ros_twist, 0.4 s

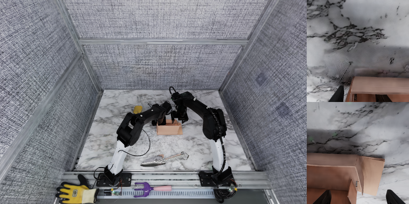R 360 -108 58, -14 6 -99, 2 -100 -6, 71. L 367 35 17, 20 3 -98, 1 -100 -3, 40. Camera -124 72 881, 64 0 -77, 0 -100 0

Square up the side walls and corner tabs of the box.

right_twist: {linear: {x: -0.014, y: -0.002, z: -0.044}, angular: {x: -0.01, y: 0.01, z: 0.01}}
right_gripper: {position: 0.071}
left_twist: {linear: {x: 0.002, y: -0.003, z: -0.001}, angular: {x: 0.00, y: 0.00, z: -0.01}}
left_gripper: {position: 0.040}
